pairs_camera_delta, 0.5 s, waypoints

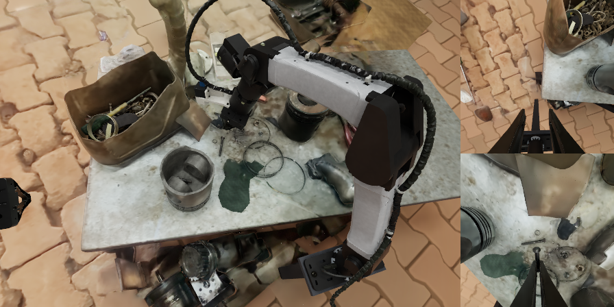R -8 -76 651, -35 44 83, 32 -77 55, 7. L -346 75 377, -21 8 97, 96 -15 22, 36. Camera 623, 13 -48 -87

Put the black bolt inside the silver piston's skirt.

R: position x=-8 y=+17 z=-114 rotation rx=+3.4 ry=+1.6 rz=+0.2 grip=-4 | L: position x=+0 y=+0 z=+0 rotation rx=-0.4 ry=+0.1 rz=+0.6 grip=+1
